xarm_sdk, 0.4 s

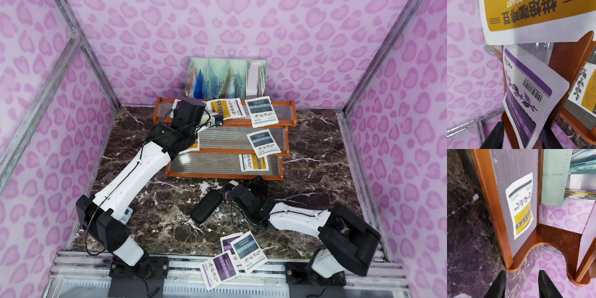R 300 -113 95, 85 -16 -51, 50 -7 86, 34. L 433 149 320, 83 15 -53, -53 -7 -84, 35. Camera -97 1 973, 52 2 -85, 4 -100 -1
right.set_servo_cartesian([299.6, -112.9, 94.9, 120.6, 1.2, 80.0])
right.set_gripper_position(320)
left.set_servo_cartesian([433.4, 149.4, 319.6, -122.3, 1.4, -80.5])
left.set_gripper_position(334)

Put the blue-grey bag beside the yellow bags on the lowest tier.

right.set_servo_cartesian([299.6, -112.9, 94.9, 120.5, 1.1, 79.9])
right.set_gripper_position(319)
left.set_servo_cartesian([369.9, 145.8, 350.3, -120.8, 0.2, -79.8])
left.set_gripper_position(338)
